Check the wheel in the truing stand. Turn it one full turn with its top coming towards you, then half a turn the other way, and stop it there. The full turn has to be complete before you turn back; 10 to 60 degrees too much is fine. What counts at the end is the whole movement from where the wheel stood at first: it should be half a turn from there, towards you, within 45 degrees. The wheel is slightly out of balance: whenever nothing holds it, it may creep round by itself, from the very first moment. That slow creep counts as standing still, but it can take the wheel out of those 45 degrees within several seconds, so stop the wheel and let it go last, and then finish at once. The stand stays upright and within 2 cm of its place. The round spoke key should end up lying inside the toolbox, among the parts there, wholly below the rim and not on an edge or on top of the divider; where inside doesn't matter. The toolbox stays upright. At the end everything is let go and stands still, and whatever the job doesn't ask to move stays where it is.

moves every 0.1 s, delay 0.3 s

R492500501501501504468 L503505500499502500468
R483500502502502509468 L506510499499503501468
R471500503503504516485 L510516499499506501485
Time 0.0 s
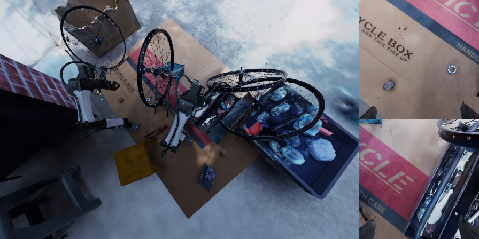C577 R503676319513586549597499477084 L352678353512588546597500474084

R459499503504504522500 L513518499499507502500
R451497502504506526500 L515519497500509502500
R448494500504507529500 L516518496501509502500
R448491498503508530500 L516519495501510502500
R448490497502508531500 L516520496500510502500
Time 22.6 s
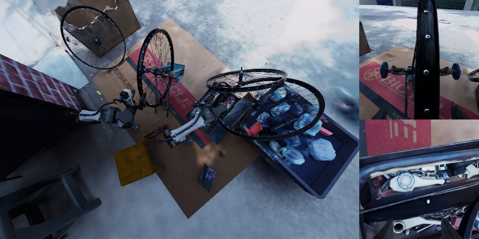C577 R520695298493591540577480560051 L422643321531513594595499469069

L511482514500505503500
L511485514500505503500
L511487513500504503500
L510489510500505503500
L509491508500504502500
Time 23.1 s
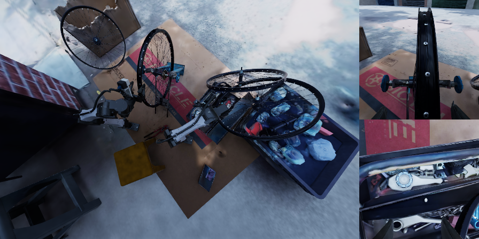C577 R521694298493591540577479561051 L425633330529514595595500470069

L508493505500504502500
L507495504500504501500
L506496504500504502500
L506495505500503501500
L507494505500503501500
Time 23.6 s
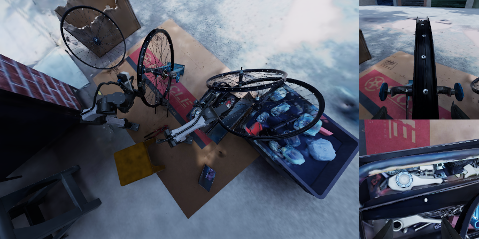C577 R521694298493591540577479561051 L427630334530514594595501469069

L507495504500503501500
L505497502500503501500
L504499500500503502500
L503499499500503502500
L503499499500503501500
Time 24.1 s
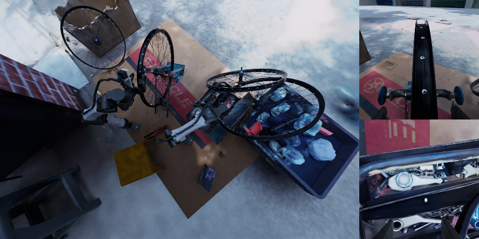C577 R521694298493591540577479561051 L428628337530514594595501469070

L503499499
L503500498
L502499498
L501499499
hold
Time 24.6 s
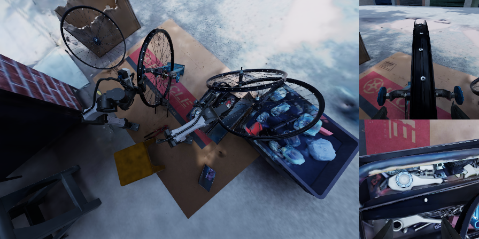C577 R521694298493591540577479561051 L429628337532515594595502468070

hold
hold
hold
L497505493501500500460
L495511487501500500460
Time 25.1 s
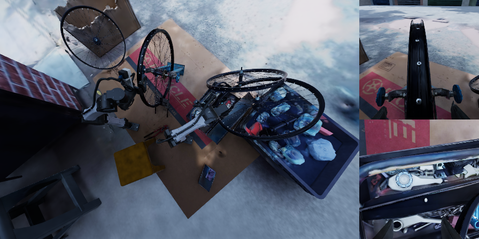C577 R521694298493591540577479561051 L429628337533515593594502466070

L490522479500499501472
L486526473500499500490
L486531471500499499494
L485534470500500500494
L486536472500500500494
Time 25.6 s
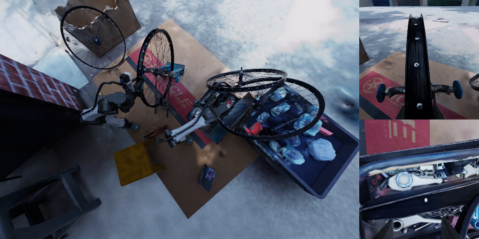C577 R521694298493591540577479561051 L428633332532514594595503468027

L486537474500500501505
L487539477500500501540
L488541478500500501540
L489540483500499498524
L489537487501497496500
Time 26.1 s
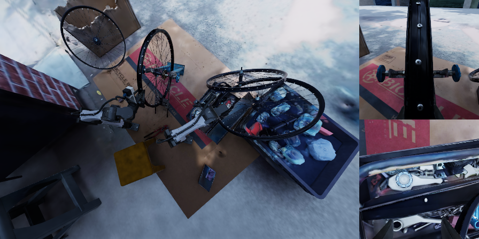C577 R521694298493591540577479561051 L424650320533515593594505466055

L489526492501497495500
L490520494501497495500
L491517496501497495500
L492517496501498496500
L493515497501498496500
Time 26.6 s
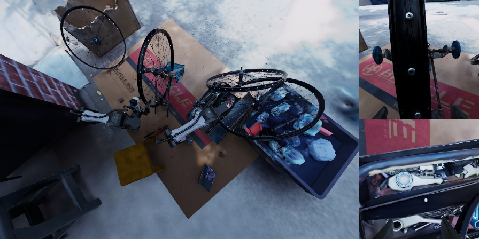C577 R521694298493591540577479561051 L423664316533516593594506465069

L493512497501498496500
L493508498501498497500
L493507498501498497500
L493507498502498497500
L493509498502499498500
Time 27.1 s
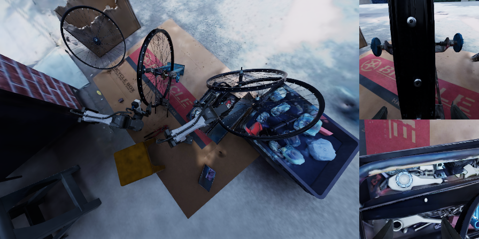C577 R521694298493591540577479561051 L422669315533516593594504466069

L493509498
L493506498
L494504498
L494502499
L494501499
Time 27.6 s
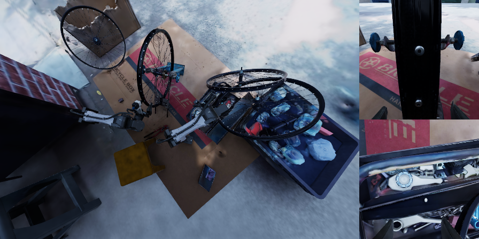C577 R521694298493591540577479561051 L422672315533516593594502466069

L494501499
L494501499
L495500499
L496499500
L498500500
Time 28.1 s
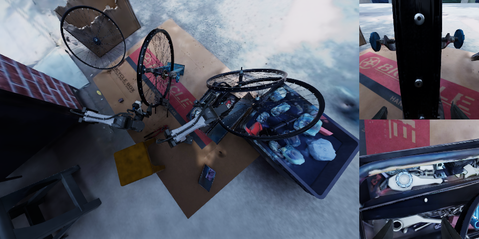C577 R521694298493591540577479561051 L421673314533515593594503466069

hold
hold
hold
hold
hold
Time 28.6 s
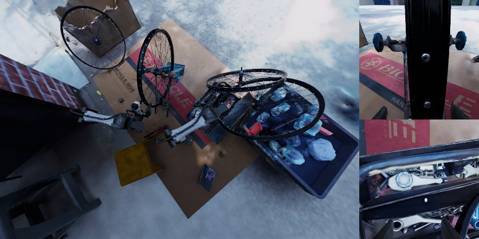C577 R521694298493591540577479561051 L421673314533514594594502467069

hold
hold
hold
hold
hold
